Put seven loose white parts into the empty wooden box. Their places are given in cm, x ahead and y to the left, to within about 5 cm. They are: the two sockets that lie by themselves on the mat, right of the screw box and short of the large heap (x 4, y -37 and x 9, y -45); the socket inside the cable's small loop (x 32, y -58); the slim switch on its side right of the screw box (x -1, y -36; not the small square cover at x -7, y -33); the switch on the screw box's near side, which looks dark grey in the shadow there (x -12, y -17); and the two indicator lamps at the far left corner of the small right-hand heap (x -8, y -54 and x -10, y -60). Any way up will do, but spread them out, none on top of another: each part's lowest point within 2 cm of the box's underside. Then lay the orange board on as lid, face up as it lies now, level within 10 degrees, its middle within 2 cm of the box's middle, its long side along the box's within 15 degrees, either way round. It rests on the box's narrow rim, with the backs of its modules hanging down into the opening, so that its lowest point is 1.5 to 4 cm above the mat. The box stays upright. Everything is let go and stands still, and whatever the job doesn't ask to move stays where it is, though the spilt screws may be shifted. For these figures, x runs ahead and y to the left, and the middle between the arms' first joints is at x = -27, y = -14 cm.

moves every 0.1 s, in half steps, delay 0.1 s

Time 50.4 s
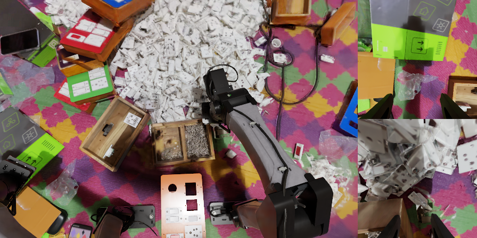C575 R529674300506598518600493503042 L385647247464591519546500589065

R583488516522532500500
R566482519520526500500
R566482521522526500505
R570484521524526500505
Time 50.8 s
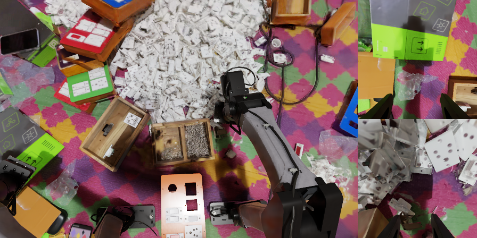C575 R540676301509598519599493489043 L385647247464591519546500589065

R587490517524532500500
R568482519522524498500
R562480520524524498500
R560480522524522498500
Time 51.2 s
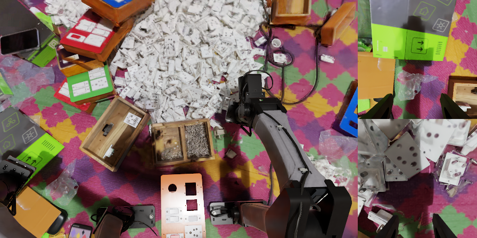C575 R551679301512597521597494475047 L385647247464591519546500589065

R566484519524524498500
R566482519522524498500
R548478519522516498500
R536478520520512498500
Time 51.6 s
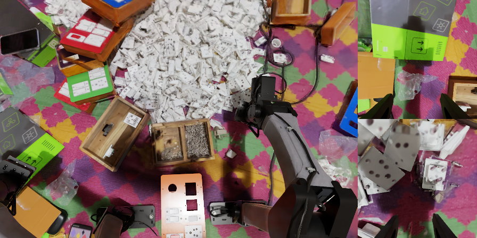C575 R560680302514596523593495463047 L385647247464591519546500589065

R533480515518510498500
R531480515518510498500
R527480513516510498500
R525480513516510498500
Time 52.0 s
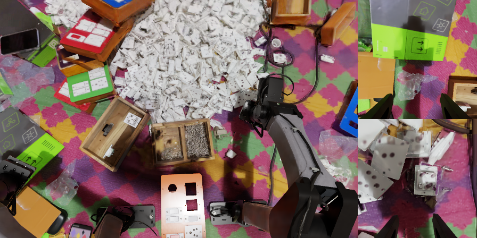C575 R564681303516596525591496458047 L385647247464591519546500589065

R525480513516508498500
R527482513514508497500
R523482512514508497500
R517480512514506497500
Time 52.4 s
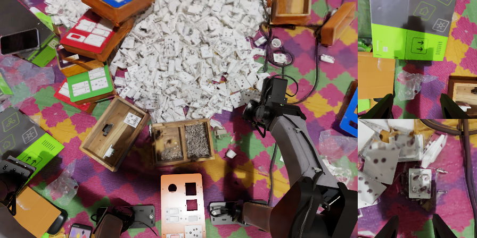C575 R567681303516595526589497455047 L385647247464591519546500589065

R511482511512504497500
R509482509512502497500
R509482509512502497500
R509482509512502497500
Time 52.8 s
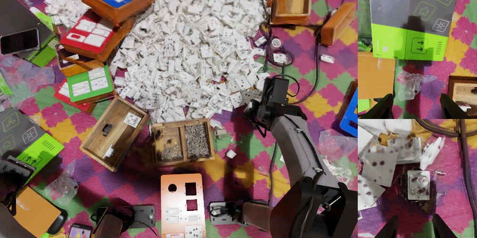C575 R568681303517595527589497454047 L385647247464591519546500589065

R509480509510502497500
R505478509510500499500
R503484506506500499500
R502492504
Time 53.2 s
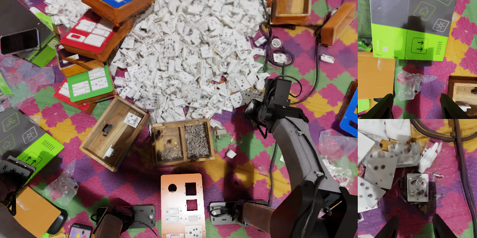C575 R569679304518594530588499453047 L385647247464591519546500589065

hold
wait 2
R505518507498502500505
R513534513500504500505
R513536513
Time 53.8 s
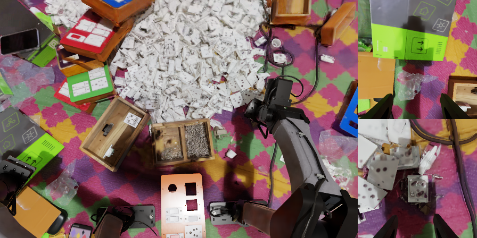C575 R569678305518593532588499453050 L385647247464591519546500589065

R511548511
R507554507494502501500
R506548505494502501500
R506546505494502501500
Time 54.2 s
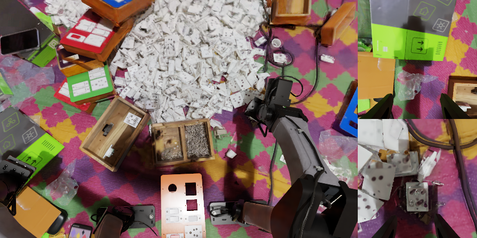C575 R571682307519592533587500451051 L385647247464591519546500589065

R504542504
R504542504
R502538500494500501500
R502538498494500501500
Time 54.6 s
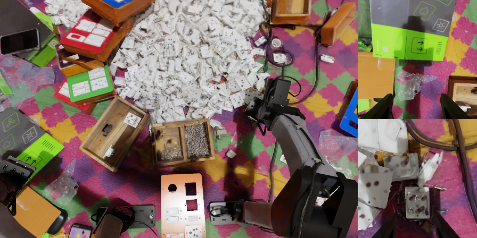C575 R571685309519592533587500451051 L385647247464591519546500589065

R502540498494500501500
R502544498494500501500
R502544498492500501500
R500536496492500501500
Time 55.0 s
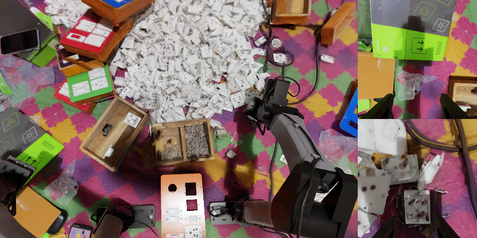C575 R572687309519592534587500451051 L385647247464591519546500589065

R498530496494500501500
R498524496494500501500
R499524494494500501500
R499526494492500501500
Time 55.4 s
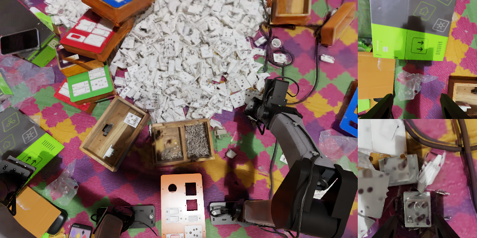C575 R572688310519592533587500451051 L385647247464591519546500589065

R499526494492500501500
R499522494494500501500
R500512496
hold
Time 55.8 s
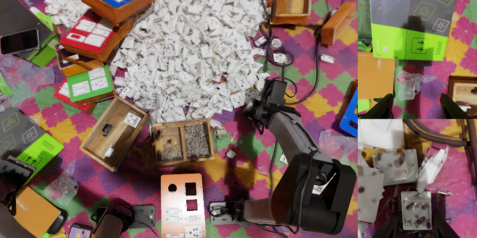C575 R572691309519593531587499451051 L385647247464591519546500589065

hold
hold
hold
R500502498498498500460
R500502498500500500460
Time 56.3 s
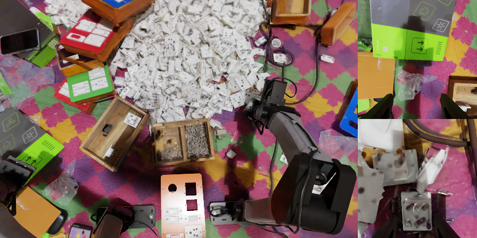C575 R572691309519593531587499451042 L385647247464591519546500589065

R498502498500498500468
R498502498500500500468
R498502498500498500468
R496492496
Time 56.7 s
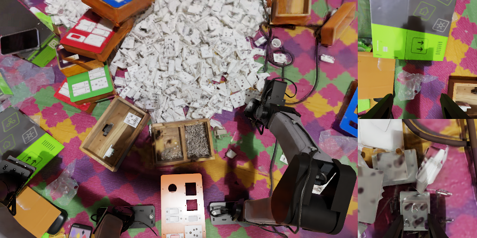C575 R572691309519593531587499450033 L385647247464591519546500589065

R495482491
R490452481
R483422470
R481414470
R482418476
R489442485
